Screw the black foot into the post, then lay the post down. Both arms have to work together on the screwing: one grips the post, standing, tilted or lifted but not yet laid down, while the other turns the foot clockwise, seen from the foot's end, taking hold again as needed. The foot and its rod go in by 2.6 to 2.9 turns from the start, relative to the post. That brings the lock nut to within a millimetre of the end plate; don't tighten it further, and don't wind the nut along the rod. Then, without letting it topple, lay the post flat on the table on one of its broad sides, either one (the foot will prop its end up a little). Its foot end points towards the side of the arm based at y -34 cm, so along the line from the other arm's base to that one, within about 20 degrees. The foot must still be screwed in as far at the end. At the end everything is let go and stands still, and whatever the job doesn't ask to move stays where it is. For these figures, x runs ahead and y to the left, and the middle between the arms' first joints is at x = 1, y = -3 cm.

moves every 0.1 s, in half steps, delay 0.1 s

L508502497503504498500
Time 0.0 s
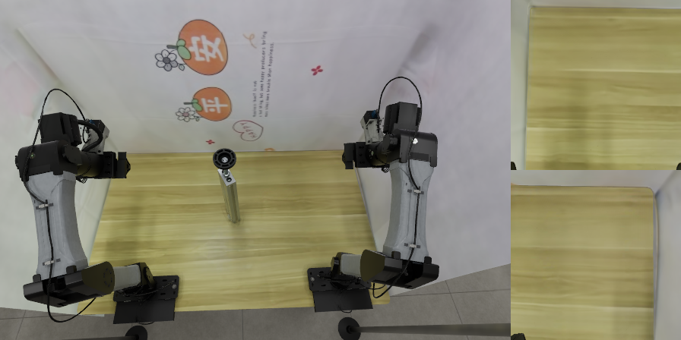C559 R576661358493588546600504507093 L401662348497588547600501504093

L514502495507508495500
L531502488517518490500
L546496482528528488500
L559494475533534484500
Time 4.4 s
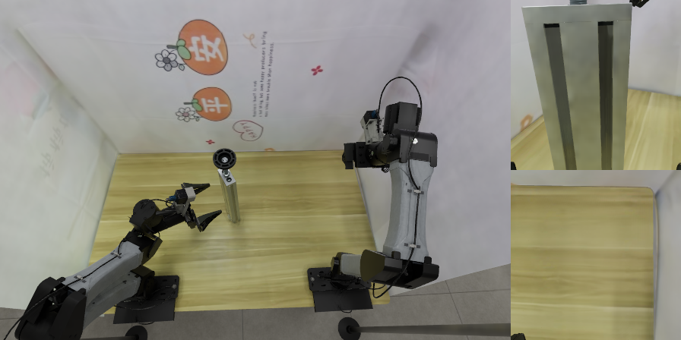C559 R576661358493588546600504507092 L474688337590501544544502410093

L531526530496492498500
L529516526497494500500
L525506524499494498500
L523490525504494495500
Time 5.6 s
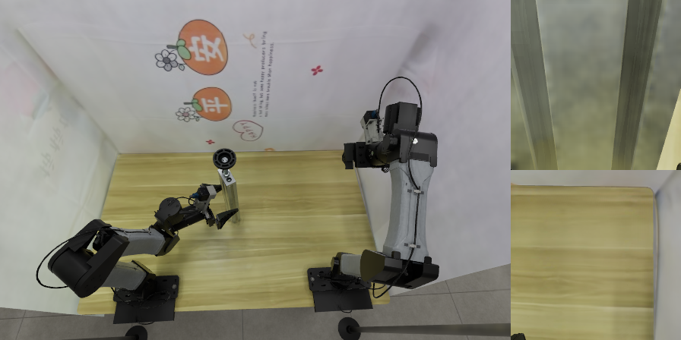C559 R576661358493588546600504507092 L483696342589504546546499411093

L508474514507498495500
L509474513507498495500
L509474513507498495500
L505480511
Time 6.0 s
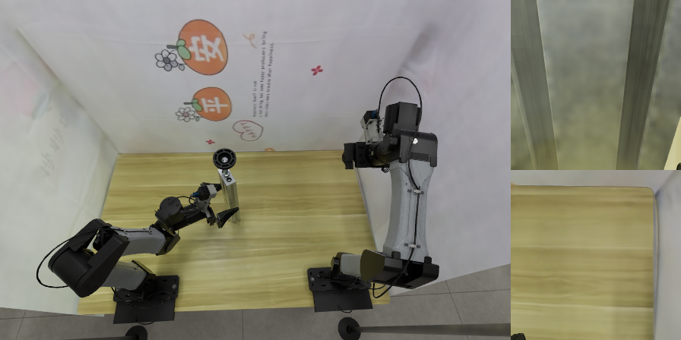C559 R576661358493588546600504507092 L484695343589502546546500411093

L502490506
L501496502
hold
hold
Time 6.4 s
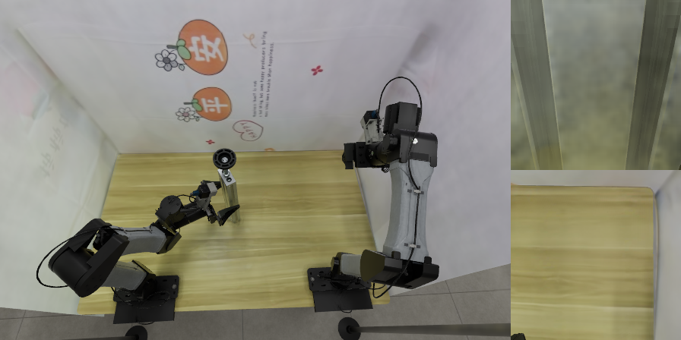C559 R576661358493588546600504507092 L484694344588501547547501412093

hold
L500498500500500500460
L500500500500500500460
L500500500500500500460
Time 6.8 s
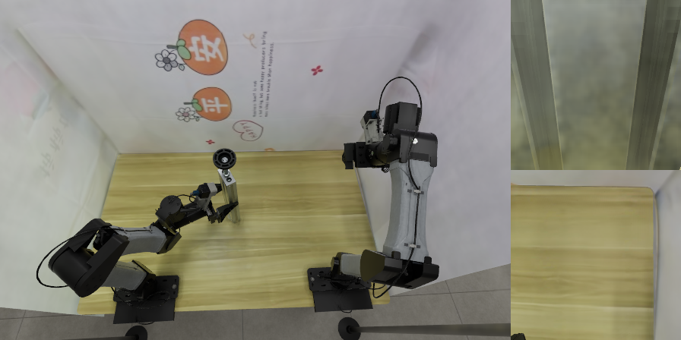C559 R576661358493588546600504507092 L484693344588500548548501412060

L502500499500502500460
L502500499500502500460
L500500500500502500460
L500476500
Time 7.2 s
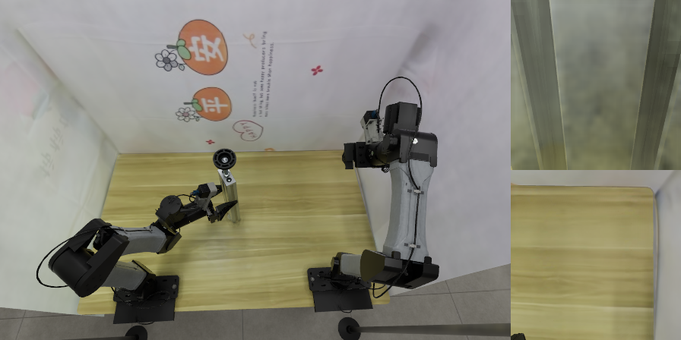C559 R576661358493588546600504507092 L484693344588500548548501412060

L500452500
L498422497501502502490
L498394497508504497490
L499376498515504494490
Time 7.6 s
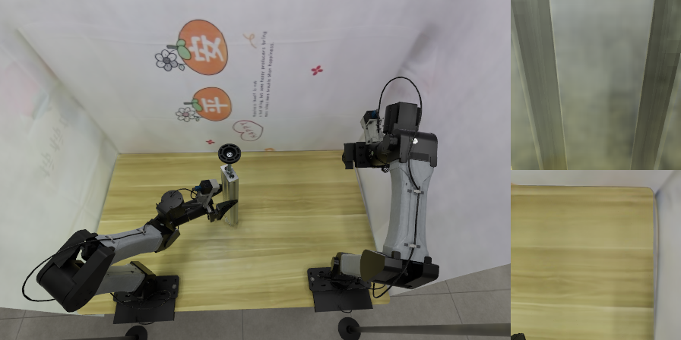C559 R576661358493588546600504507092 L484693344588513547548494412060

L500372507523514501490
L497376517524522510490
L492392523529528516490
L493404522531534520490
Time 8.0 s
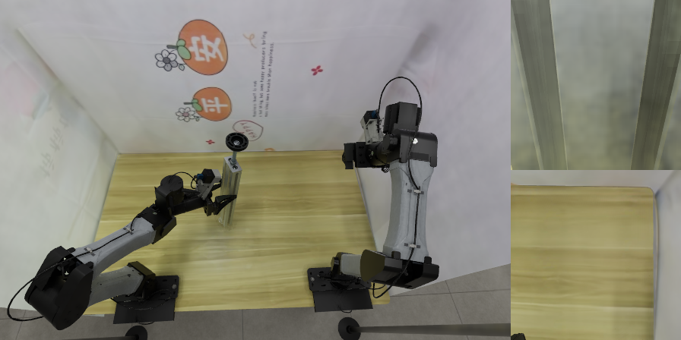C559 R576661358493588546600504507092 L483687347588526541544492410060

R489502498500496507500 L498420521532540521490
R476504497499492513500 L499438523529544524490
R453510492500486524500 L497450524529544524490
R432512487501480536500 L499452526532546521490
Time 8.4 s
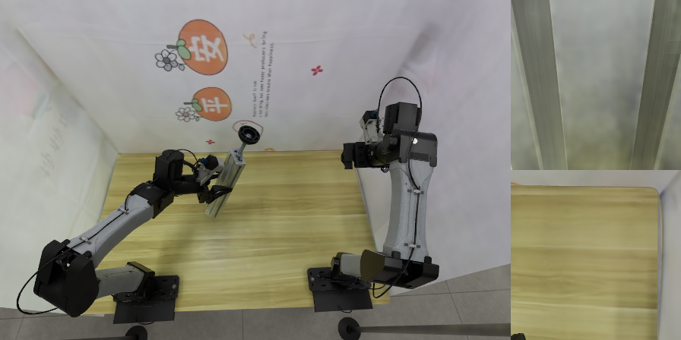C559 R574662358488588545599508509092 L480687351585546525531494405060

R420510484501476543500 L500454527534546520490
R414502485505474548500 L501460529533548518490
R409500486506472550500 L500468532530546518490
R405500484506472550500 L500478534529544516490
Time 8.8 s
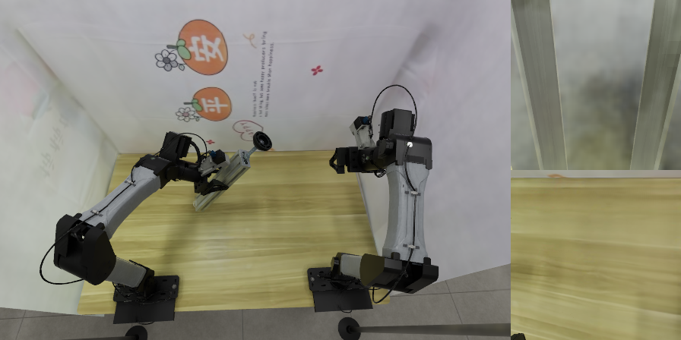C559 R564666356466584542594529518092 L478690355578563508513497401060

R403500481504470551500 L498488536527542517490
R403498481504470551500 L498496536523542518490
R404496480503470552500 L499504533519540520490
R409494479503472549500 L500508532517538517490
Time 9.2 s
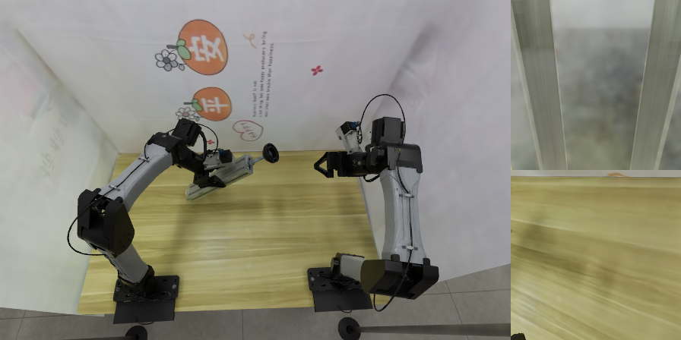C559 R551669354442573537581549531092 L476696360564576495495498400060

R432490480503480539500 L505496521517530507490
R442488480503482535500 L507494517515526504490
R447488481502484530500 L510490510511524502490
R448492483501484529500 L514490510508522501490
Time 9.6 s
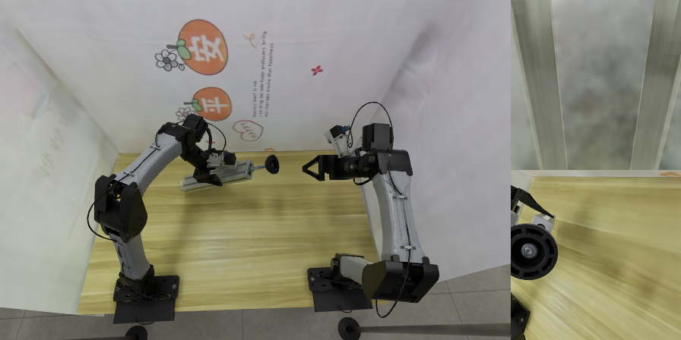C559 R542669353428562532569561538092 L473702363553584490484499401060

R456492482500486527500 L515490507507520500490
R467490484501488522500 L515484504505516497490
R472488485501490519500 L514480502505514494490
R474488487502490516500 L517480503505512494490
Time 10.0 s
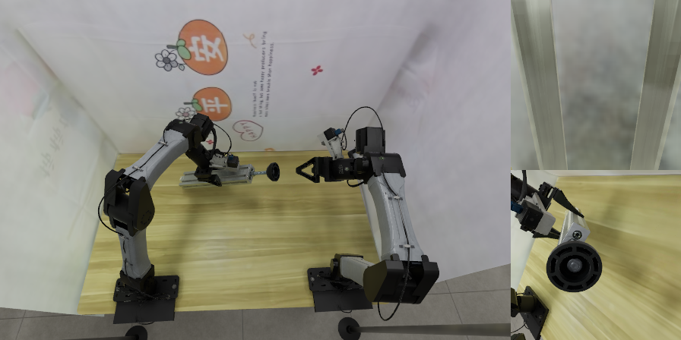C559 R537670352421555528561568541092 L473706365546588487477498403060

R474490487502490516500 L517482500505512494490
R474492487502490516500 L517484500504512495490
R474492487502492516500 L516486498501512494490
R479490488502492513500 L514480500501508492490
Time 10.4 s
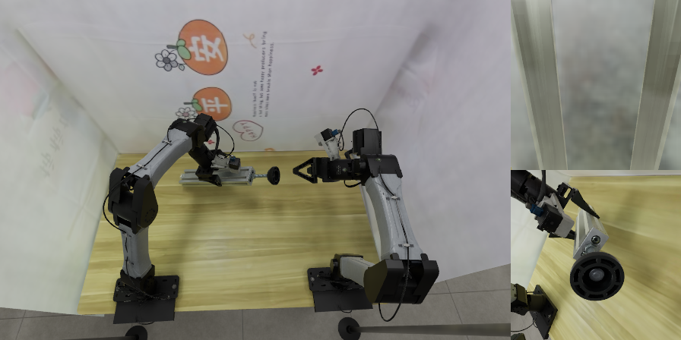C559 R534670352417550525556571543092 L473708366541590486474497404060

R485490486501494509500 L516474498504506488490
R490490490502496506500 L518468497504506488490
R490492490502496506500 L518468494502506486490
R491490491503496505500 L519468496502504486490
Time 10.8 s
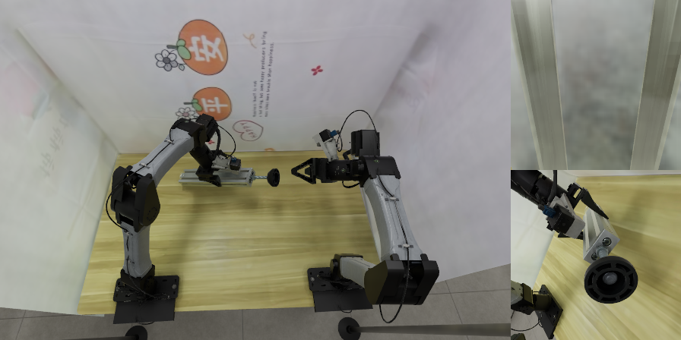C559 R534670351416549525555572542092 L472709366540591486473497404060

R491490491503496505500 L519468496502504486490
R493492493502496503500 L518470494502504486490
R497496495 L515474494501504487490
L511478495500502490490
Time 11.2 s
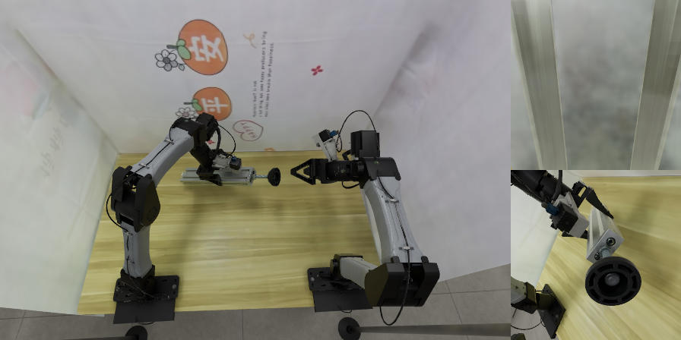C559 R533669350415547524553573544092 L474707366543589485471498404060

L506482498503500493490
L503486500
L499488498
L497490500
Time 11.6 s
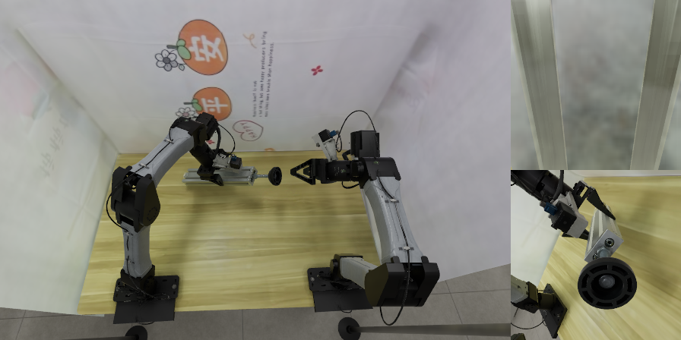C559 R532669350415547524552573544092 L475706365545588484470498404060

L497490500
L497492500
L497496500
hold
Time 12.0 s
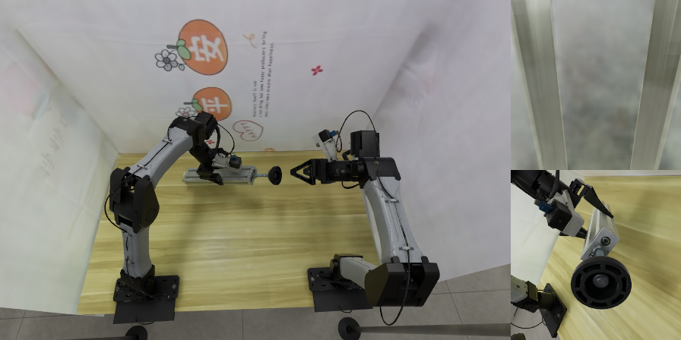C559 R532669350415547523552573545092 L475704365545588486470500404060

L497506500
L497506500
L497506500
L499506498
L499506498
L499506498
L499506498
L499506498
R500500503526486491500 L499506498
R500500503551472486500 L499506498
R501500502586454476500 L497504500
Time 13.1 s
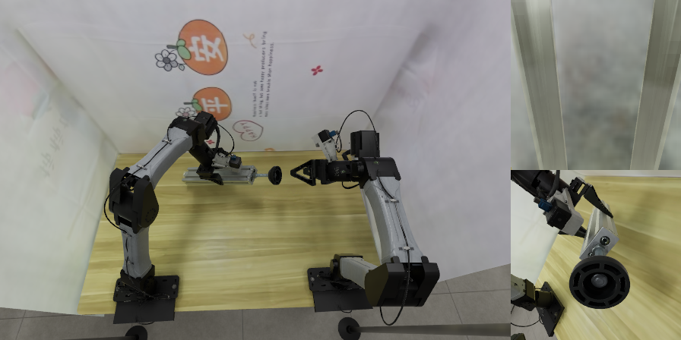C559 R532669350415547523552567553092 L475705365545588486470500404060

R501500502610440468500
R498500501628430463500
R498500501636424460500
R500500500640422459500
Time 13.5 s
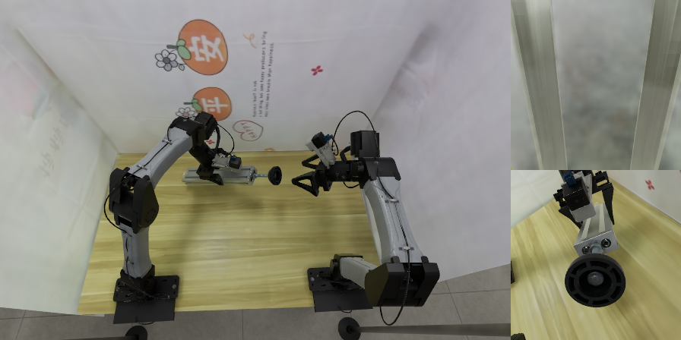C559 R533669350415548523535518592092 L475705365545588485470499404060

R501500502642422458500
R487510502613438466500
R472520503587454475500
R462530502562468480500
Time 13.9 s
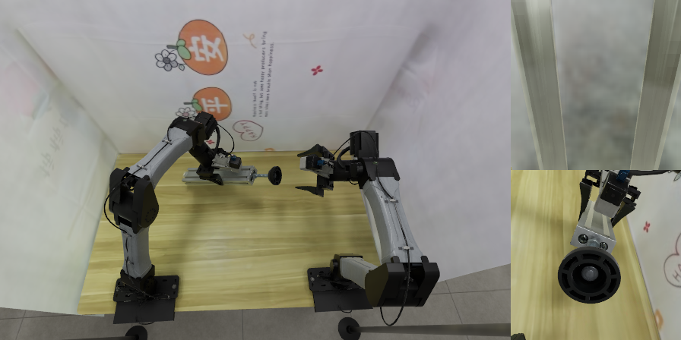C559 R531670352416548524500455589092 L475705365545588485470499404060

R461532501547476484500
R462530502538480485500
R466530504534484486500
R478522503524490488500
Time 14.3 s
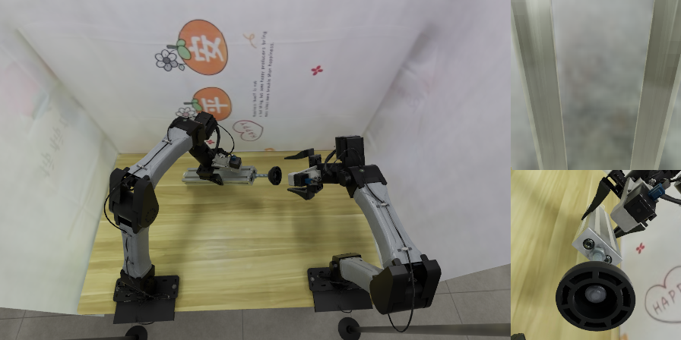C559 R523675352415548524485435575092 L475705365545588486470499404060

R481520504520492491500
R482516506520494491500
R482516506519494492500
R485514506517494493500
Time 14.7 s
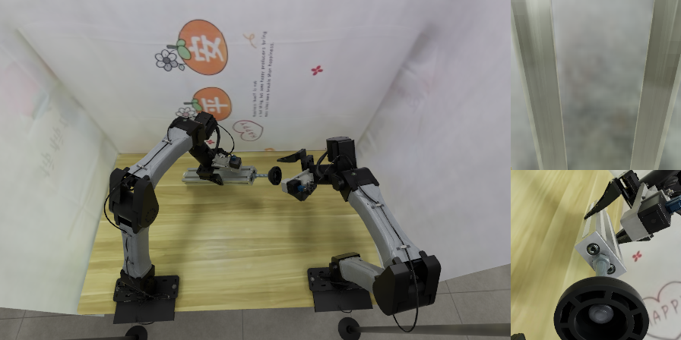C559 R520677353416548525478428566092 L475705365545588486470499404060

R492512506511498495500
R489514505510498493500
R487514506511496495500
R486514508513496494500
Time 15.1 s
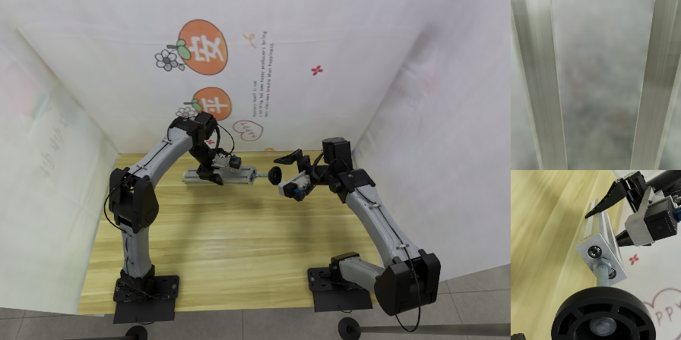C559 R518678353416548526475424560092 L475705365545588486470499404060

R487516506510496493500
R492514506507498495500
R496510505
R498510504
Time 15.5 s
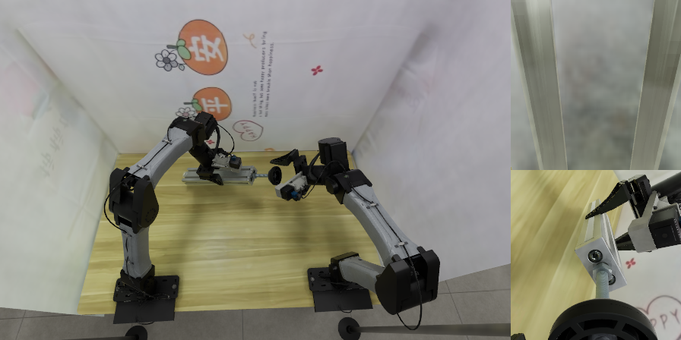C559 R517679354417549526472422556092 L475705365545588486470499404060

R498508504
R498508504
R498506504
R500506503
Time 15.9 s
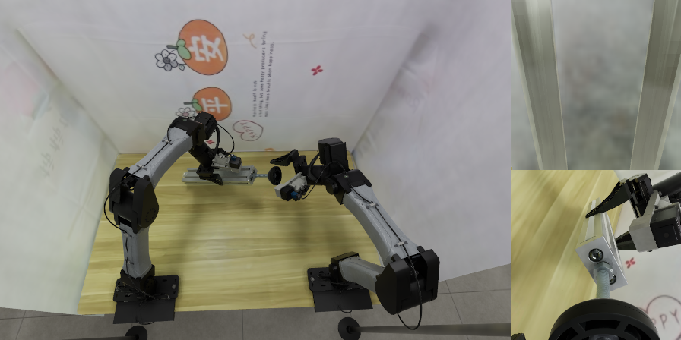C559 R516679354417549526472422555092 L475705365545588486470499404060

hold
hold
hold
hold
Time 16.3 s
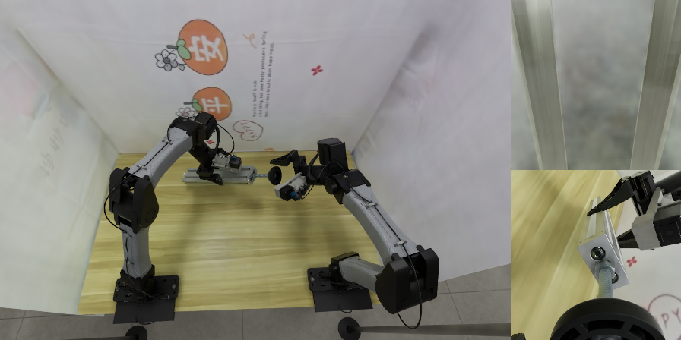C559 R516680354417549527471422555092 L475705365545588486470499404060

R495498496498500501460
R491496494498500501460
R492498496497502500460
R495498496497502500460
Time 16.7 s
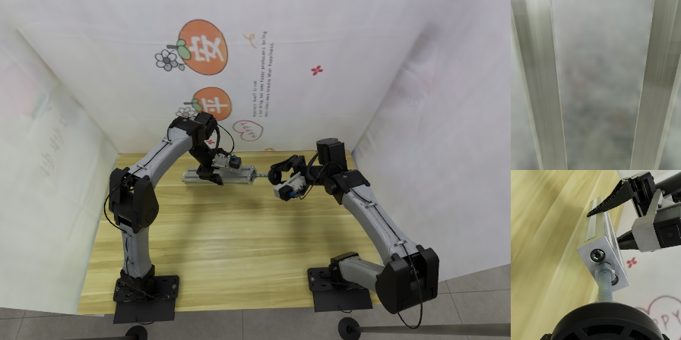C559 R516680354417549527471422555058 L474705365545588486471499404060

R495496493473514510460
R498496494447528518460
R498496494412548528490
R498496494386562537490
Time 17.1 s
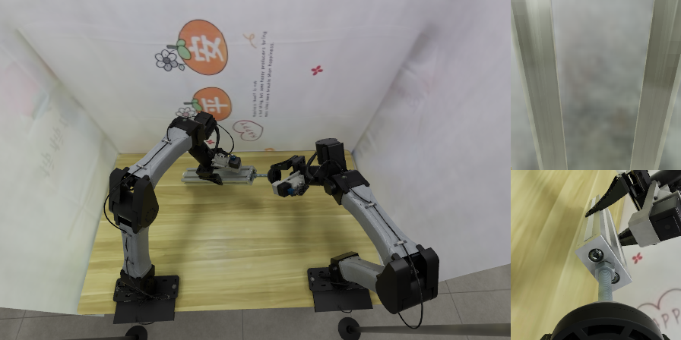C559 R516680354417550526483433572058 L474705365545588486471499404060

R497494495371572543490
R498492497363576546490 L504500499
R499488498359580546490 L506498498
R500486500359580546490 L506498498
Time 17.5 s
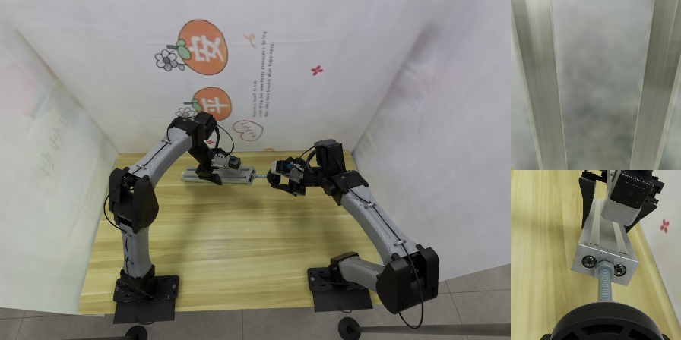C559 R515682353416550524522491597058 L474705366544589486469500405060

R501486504359582546490 L506498498
R502486506359584546490 L506498498
R503488508358586545490 L506498498
R504488509358586542490 L506498498496496498490
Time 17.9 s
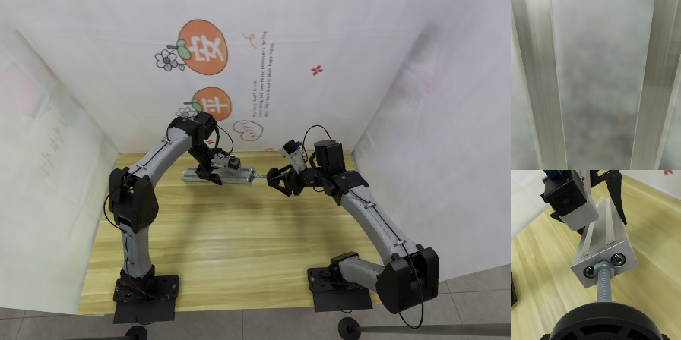C559 R514681351414547521548560564058 L474705366544589486468501405060

R505490511358586542490 L505500497496496501490
R505492511357586540490 L503500498496496501490
R506496513356586539490 L504500499496496501490
R507500510353586538490
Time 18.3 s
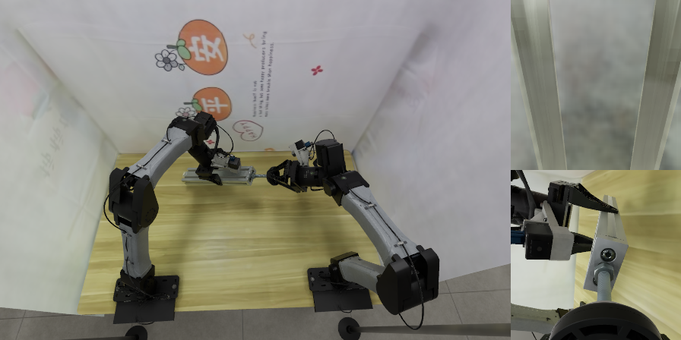C559 R514679351413544523543590491058 L474705365545588484470498405060

R507502510368578535490 L502500506
R505502507382568530490 L500496507
R504502502419546521490 L499494508507504500490
R500498500450528513490 L497492510508504497490
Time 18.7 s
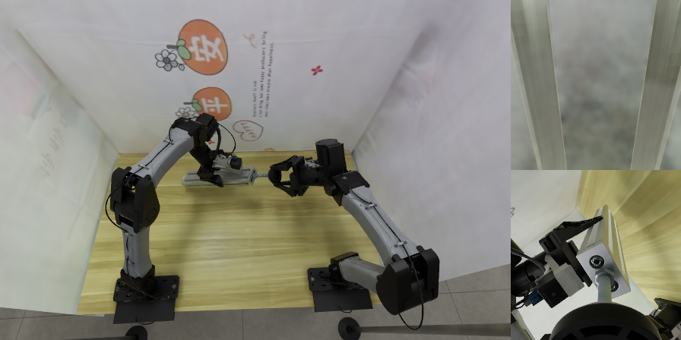C559 R515679353415545527516571431058 L475706364544588483472495404060

R500498500475514506490 L497492510508504497490
R500496500488506504490 L499492508507504495490
R499496498494502502490 L501492504505506497490
R499496498 L502492503505506497490
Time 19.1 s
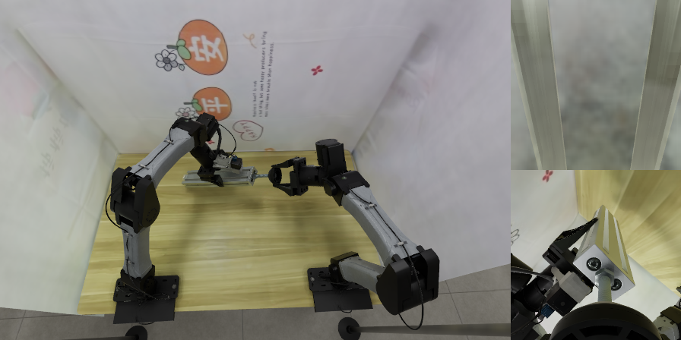C559 R515679353415546528509564424058 L475706364543589484472496404060

R499496498 L502492503505506497490
R499496498 L501492502505504497490
L501494502505504497490
L501494502503504498490
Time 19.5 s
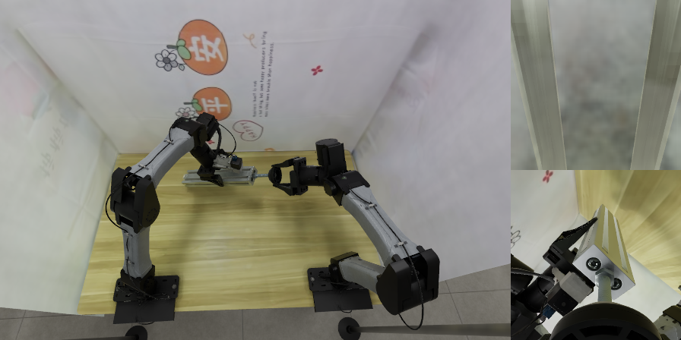C559 R515679353415545528509564423058 L475706365544588485472498404060

L500496497
L499496498
L499496498
L499496498
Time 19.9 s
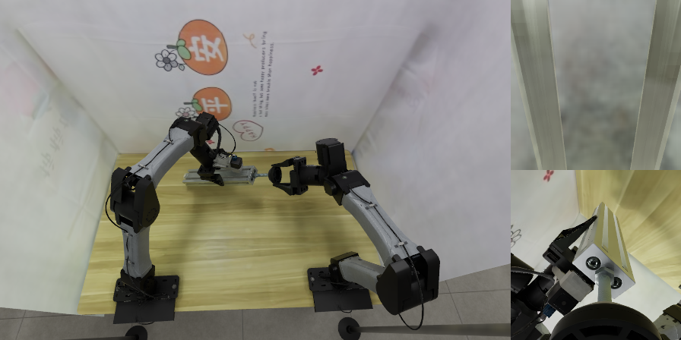C559 R515679353415545528509564423058 L475706365545588485471498404060

L499496498
hold
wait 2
R501502502500500497526
R501502502500502497526
